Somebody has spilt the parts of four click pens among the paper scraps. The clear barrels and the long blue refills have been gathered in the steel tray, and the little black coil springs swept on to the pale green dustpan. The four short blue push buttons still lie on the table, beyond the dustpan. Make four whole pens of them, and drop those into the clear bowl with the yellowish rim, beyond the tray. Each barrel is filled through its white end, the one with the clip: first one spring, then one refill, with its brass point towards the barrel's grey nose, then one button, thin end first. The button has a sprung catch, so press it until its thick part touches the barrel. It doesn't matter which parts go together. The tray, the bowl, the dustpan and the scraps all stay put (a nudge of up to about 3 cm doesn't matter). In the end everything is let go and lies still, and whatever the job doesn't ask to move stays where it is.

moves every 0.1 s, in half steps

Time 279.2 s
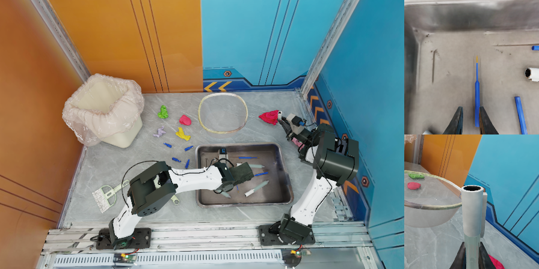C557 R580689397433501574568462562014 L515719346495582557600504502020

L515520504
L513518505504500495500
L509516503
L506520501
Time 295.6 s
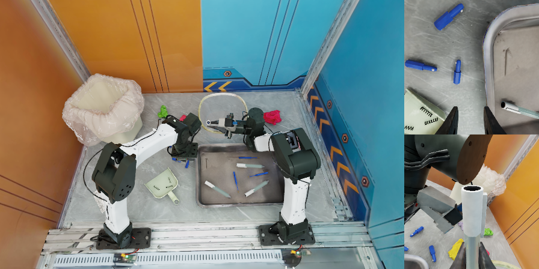C557 R502679384401500512511452587014 L480710354509600503599491488030

R507500527481502501490 L480532514524524517500
R504504524483502500490 L489522515521518512500
R505506521483502500490 L492518513517514508500
R505506521486502500490 L494514509515510507500
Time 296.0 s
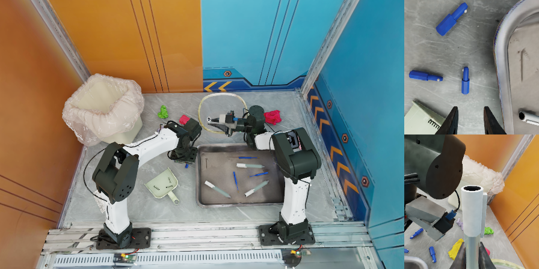C557 R502678385401500513511456589014 L479714355506600507598495481030

R505506521487502499490 L495514506512508506500
R505504521488502501490 L495512506512508506500
R504506519488502501490 L493514505510508508500
R504504519488502501490 L492516503510508508500
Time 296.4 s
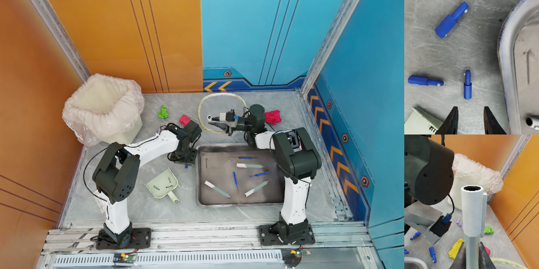C557 R503678386401500513512459590014 L478716356505600509598497478030

R504506519490502500490 L495514503507506507500
R504506519493502500490 L497510502507504507500
R504508517493500500490 L497506502506504505500
R503510515493500500490 L497506502506502505500
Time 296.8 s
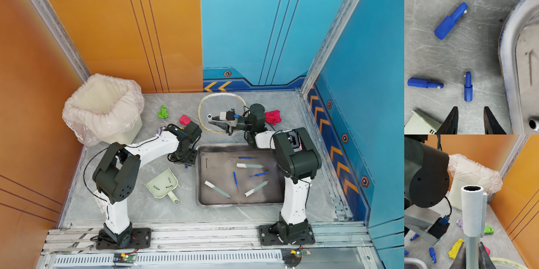C557 R503677386401500513512460591014 L478717356505599510597498477030

R503510515493500500490 L496506501506502505500
R501510516494502499490 L496506501505502507500
R502512513494502499490 L494504499503502505500
R500514507494500499490
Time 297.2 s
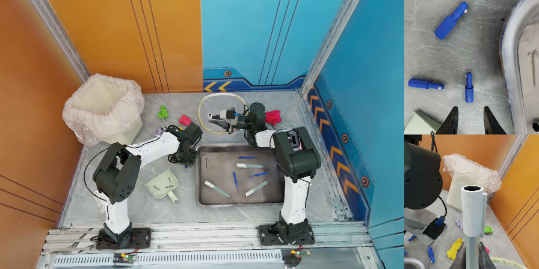C557 R503677388401500514512461591014 L478718356503599511597500476030

R501512504
R499506503
hold
R499496498
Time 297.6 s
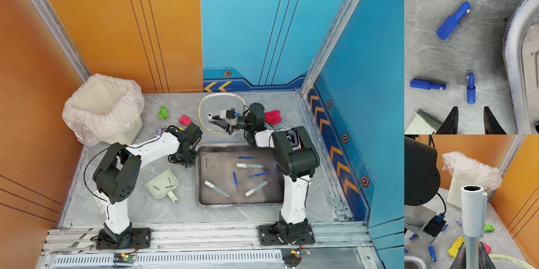C557 R503679388401501514512462592014 L477718356502599512597501476030

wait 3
L499508496500500500491
L500516493500500500491
L500516493500500500495
L502514499
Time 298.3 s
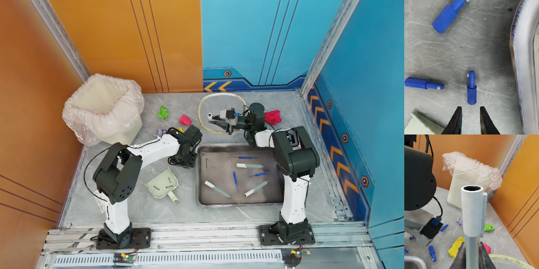C557 R503679388401501514512462592014 L477720354501599511597501476022

L503514505
L503518505
L502520503
L501524502
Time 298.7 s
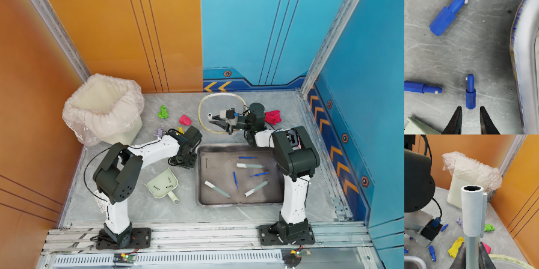C557 R503679388401501514512462592014 L477722355503599512597501476022

L500528500
L500526500
L500520500
L501512502
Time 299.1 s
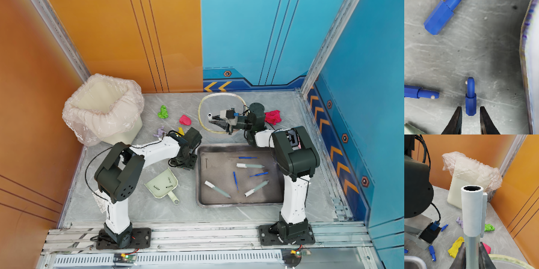C557 R503679388401501514512462592014 L477724355503599512597501476022

L501510502
L500510500
L500508500
L500504500
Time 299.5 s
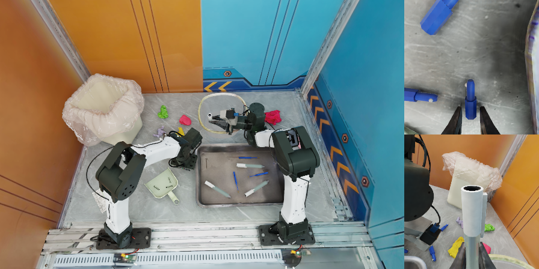C557 R503679388401501514512462592014 L477725355502599512597501476022

hold
hold
hold
L501498502502500499479
L501498502502500499479
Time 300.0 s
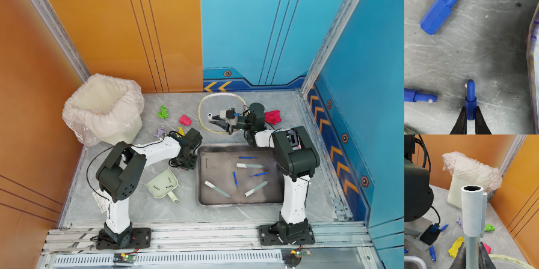C557 R503679388401501514512462592014 L477725355502599512597501476010

L501500502500500500491
L500500500500500500491
L500500500500500500491
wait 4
R498506489513500498490 L500470500
R492514478525498497490 L500442500
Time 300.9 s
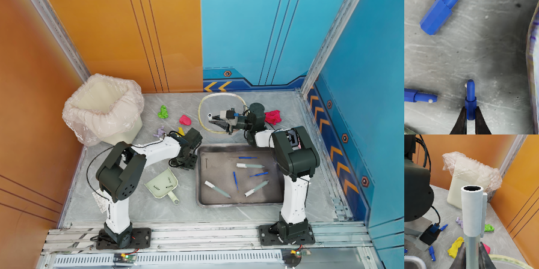C557 R503679388401501514512460591014 L477725355502599511597501476010

R491520470535496495490 L503416501499500498491
R488520465543496495490 L507394500501498494491
R485518464545494495490 L516386489494492485491
R486516461548494496490 L526386477486486476491
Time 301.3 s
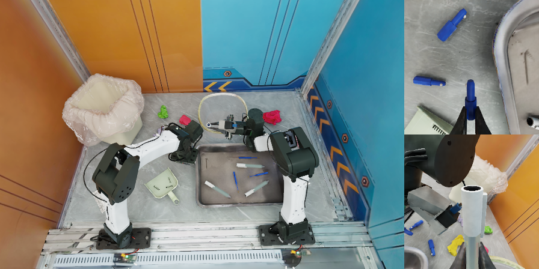C557 R502683383401501511509445583014 L479713356504599511597499477010

R490508475538496498490 L521416474484488477491
R492508474538496498490 L527428465478486471491
R490510471539496497490 L532432458473484468491
R489518464544496497490 L543420461468478461491
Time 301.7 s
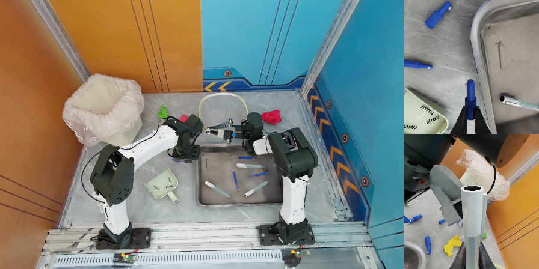C557 R501685379400501509506431572014 L484705352514599502598486484010

R489520459547494497490 L548408464468476457491
R490514461549494498490 L544406462467474455491
R490514461549496498490 L542404459464474454491
R492510471538496498490 L540396456462476456491
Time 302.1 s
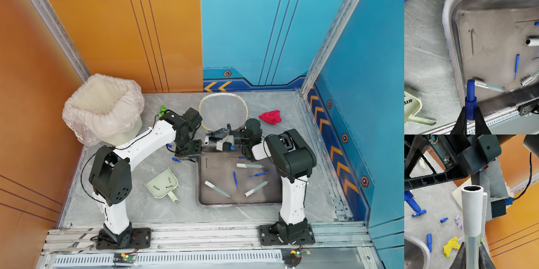C557 R499689372400501506502416555014 L492695348534593488594466501010

R495502482526498499490 L541388457462476456491
R497496495517500500490 L531408467471484464491
R498496497510500500490 L523412467472484466491
R498498497 L520416469474486469491
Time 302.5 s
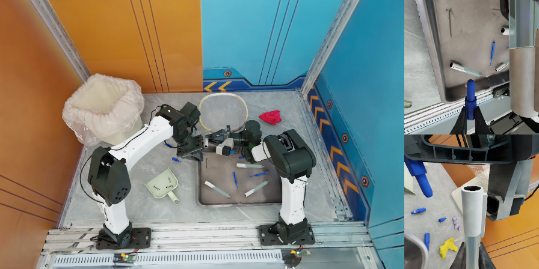C557 R499688372400500505502413549014 L496687345545587481589457513011

R498498497 L520414472474486469491
R498500497 L517420479481490472491
L514426485482492474491
L512434492483492475491
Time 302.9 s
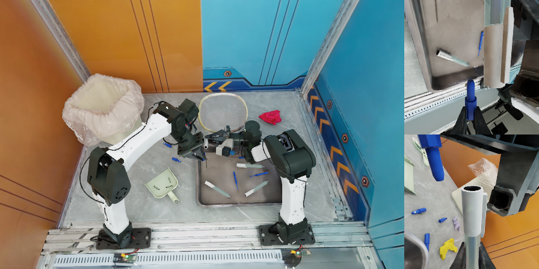C557 R499688371400500505502412548014 L499681343553581476585451521011

L511438498484492477491
L508452497488494482491
L504468499488496486491
L504480502490498490491
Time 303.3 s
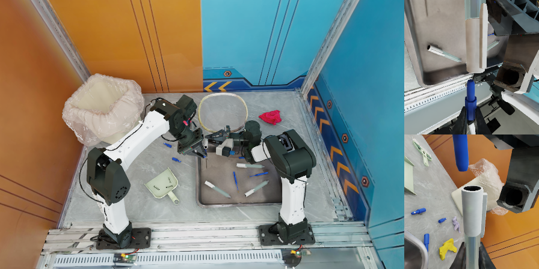C557 R499688371400500505502412548014 L500676344558578475581447524011

L501486509490498490491
L502490513493498490491
L501490509493500490491
L503486505496500491491
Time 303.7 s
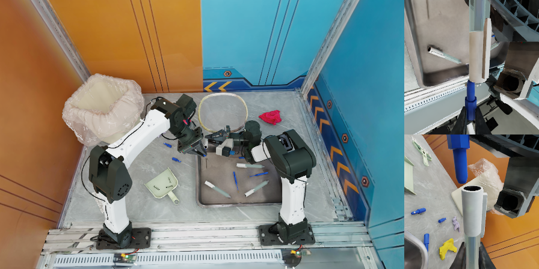C557 R499688371400500505502412548014 L499678345558577474581448526011

L503482501496502491491
L503480501496502491491
L503480501496502491491
L502482499496500491491
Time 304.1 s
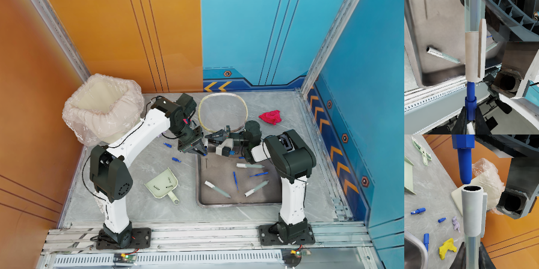C557 R499688371400500505502412548014 L500677346559576474581447526011

L501486497497500492491
L501490497498500494491
L502492496
L501494497
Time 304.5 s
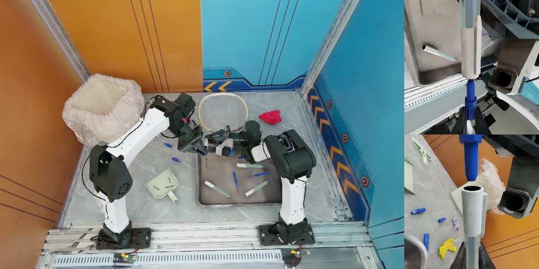C557 R499688371400500505502412548014 L500676346561574473579445527011

L499496498
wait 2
L497500502
L495502506
L495502506
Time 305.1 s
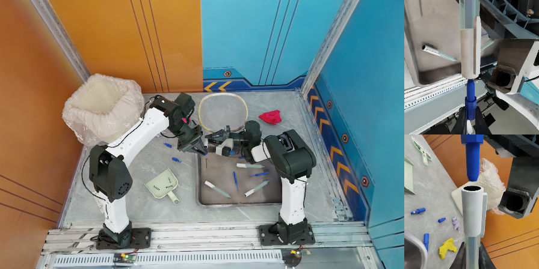C557 R499688371400500505502412548014 L500676346561574473579445527011

L496502505
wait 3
L501504502
L502506503
L502506503
L502506503
L502506503
L502506503
L502506503
L502506503
L502506503
L501506502
